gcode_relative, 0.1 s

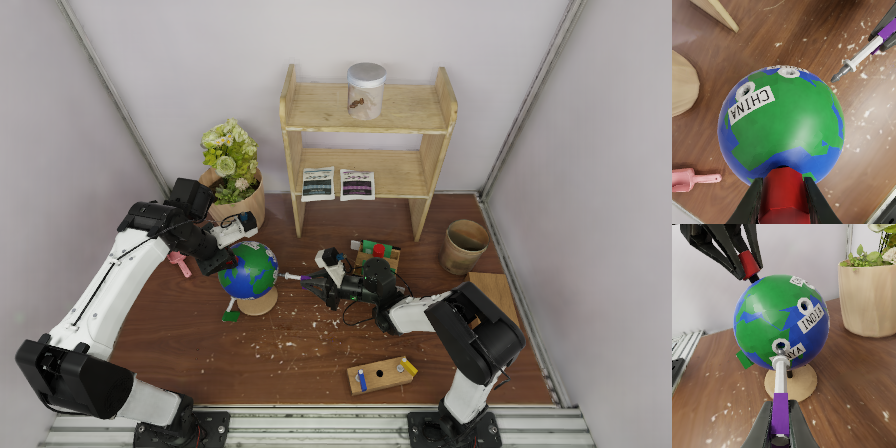R 295 32 155, 24 96 -13, 95 -26 -19, 9. L 307 205 236, 28 -26 -92, -84 -54 -10, 30. Camera -125 -42 883, 64 0 -77, 0 -100 0

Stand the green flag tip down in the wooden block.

T1 G91 G1 X0.0 Y-0.1 Z-0.4 A0.1 B0.0 C0.1 S0.0
T2 G91 G1 X0.0 Y0.0 Z0.0 A0.0 B0.0 C0.0 S13.5
